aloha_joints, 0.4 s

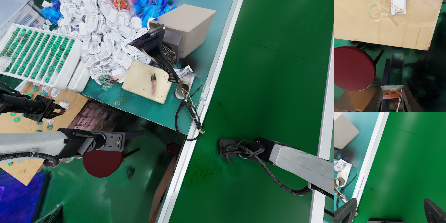R joints -12 78 98 -84 -7 -10, 276 -350 306, 44 3 -90, 0 -100 -3, 94. L joints 61 98 45 -32 -2 -10, 129 556 -9, 2 11 -99, 95 -31 -1, 27. Camera 74 4 442, 17 3 -99, 5 -100 -2
[1.071, 1.704, 0.792, -0.554, -0.036, -0.182, 0.29, -0.217, 1.358, 1.703, -1.472, -0.118, -0.177, 1.00]

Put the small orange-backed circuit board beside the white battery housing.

[1.176, 2.014, 1.004, -0.489, -0.012, -0.115, 0.00, -0.217, 1.358, 1.703, -1.472, -0.118, -0.177, 1.00]
